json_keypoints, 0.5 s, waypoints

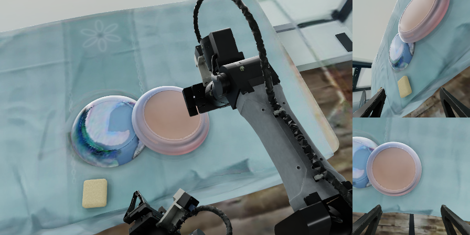R 401 -194 220, 43 3 -90, 8 -100 0, 93. L 210 1 122, 87 2 -50, -41 -54 -73, 84. Camera 54 -25 809, 47 -12 -88, -25 -97 0
{"right": {"points": [349.5, -197.9, 327.9, 396.5, -137.6, 219.4, 405.7, -250.4, 219.8]}, "left": {"points": [106.2, -2.0, 182.3, 189.0, -27.6, 84.2, 231.4, 29.1, 160.8]}}

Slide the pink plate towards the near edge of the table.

{"right": {"points": [443.5, -148.6, 269.2, 487.3, -87.1, 160.2, 500.3, -199.5, 160.6]}, "left": {"points": [87.1, -49.8, 114.5, 185.3, -71.7, 30.9, 217.3, -43.6, 125.9]}}
